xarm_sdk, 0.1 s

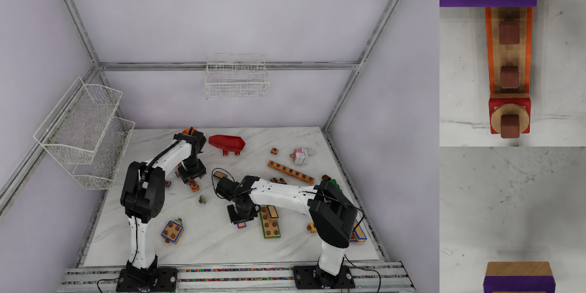R 194 -28 50, 0 0 -100, 22 -98 0, 31. L 363 164 77, 0 0 -100, 50 -87 0, 55. Camera -127 62 878, 65 -1 -76, -2 -100 0
right.set_servo_cartesian([193.5, -28.5, 49.6, -179.8, 0.1, 12.5])
right.set_gripper_position(278)
left.set_servo_cartesian([363.2, 164.4, 76.6, -179.9, 0.0, 29.7])
left.set_gripper_position(499)

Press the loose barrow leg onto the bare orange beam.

right.set_servo_cartesian([228.4, -44.4, 79.8, -179.7, 0.0, 7.5])
right.set_gripper_position(0)
left.set_servo_cartesian([363.0, 164.6, 76.7, -179.9, -0.1, 29.7])
